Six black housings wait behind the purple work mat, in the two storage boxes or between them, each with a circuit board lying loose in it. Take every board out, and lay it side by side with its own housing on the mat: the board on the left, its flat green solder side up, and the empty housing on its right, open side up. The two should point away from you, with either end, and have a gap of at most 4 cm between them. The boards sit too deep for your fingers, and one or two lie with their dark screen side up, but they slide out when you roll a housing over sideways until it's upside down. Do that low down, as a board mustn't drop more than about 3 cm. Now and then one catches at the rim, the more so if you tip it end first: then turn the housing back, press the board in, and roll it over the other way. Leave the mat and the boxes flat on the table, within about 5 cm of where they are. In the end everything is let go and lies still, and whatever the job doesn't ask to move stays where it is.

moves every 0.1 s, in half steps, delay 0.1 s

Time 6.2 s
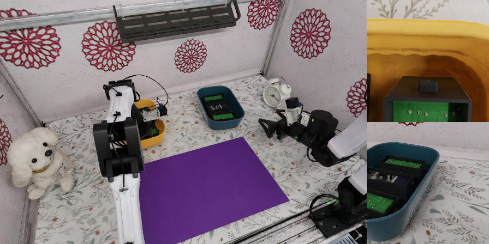C544 R584638399449517584585498552093 L468658390527595512535502406059

L498496499500500500460
L498498499500500500461
L499498497500500500461
L501498498500500500461
hold
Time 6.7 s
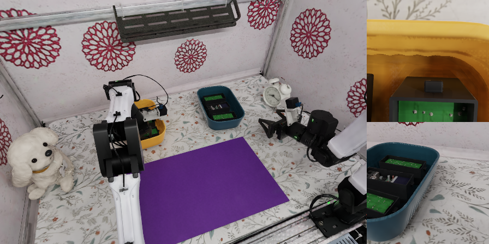C544 R584638399449517584585498552093 L468658390527595513535503406040

hold
R488502492487496506492
R479506482477490513492
R461504466461482523495 L499468502508500503490
R448504455448478529500 L498436506516500503490
R438502447440474535500 L501392503523498501490
R435506442435472537500 L504352506532496500490
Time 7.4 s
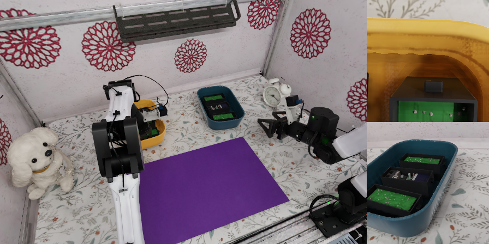C544 R579635394441523577581514557085 L469657389527595513535503406040

R435508442431472536500 L523314499532482486490
R433504442433470537500 L542298489528470467490
R432494444437470536500 L568344479506456439490
R434486444439470537500 L586392476486446417490
R434490444437472536500 L589434488478446408490
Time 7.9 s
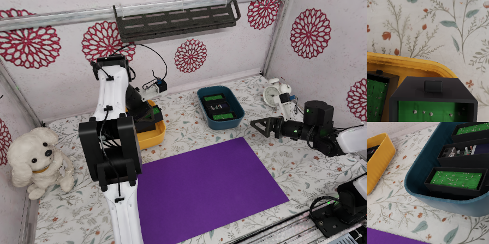C544 R567635386423532556563551558085 L475627386537588529550507414040

R434494446437472536500 L584452495477448406490
R434486451439472537500 L582452502480450409490
R434474452444470540500 L584438507486450411490
R432456456451472545500 L581430510489452412490
R432448456453472545500 L577428511490454410490
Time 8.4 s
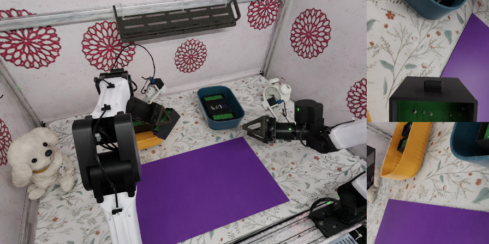C544 R556635377410530531541582540085 L491627379568567528568455441040

R434448457454472544500 L571432513491456415490
R436444457456472544500 L568436512492460417490
R438448458456472544500 L558434515495464427490
R442450459456474542500 L551430519501466433490
R449460462465478535500 L543424523505466436490
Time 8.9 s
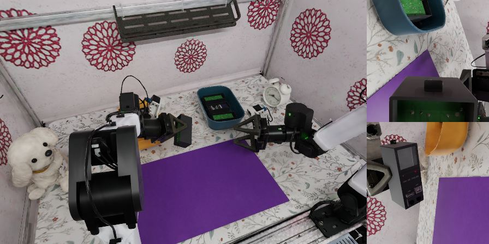C544 R544633369401515508516598514085 L504629372582540541551417478040

R459464465474480527500 L539422522508466439490
R472466476487486521500 L539424515506464437490
R482470485493490515500 L538428513505460436490
R489474494499494510500 L537450508499464445490
R492482497502496507500 L536468506499468453490
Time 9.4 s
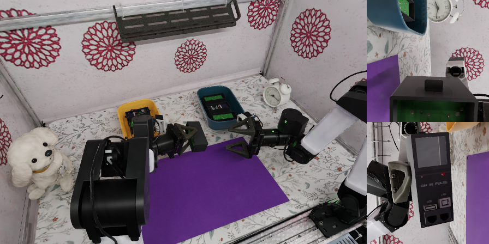C544 R538631363400504498504600498085 L514632368582520554522403503040

R494488498503498505500 L525464513507476466490
R494492498 L515462520511482479490
R494494498 L502454526519486487490
R496496501 L495454528522488492490
R497496501 L492462525522490497490
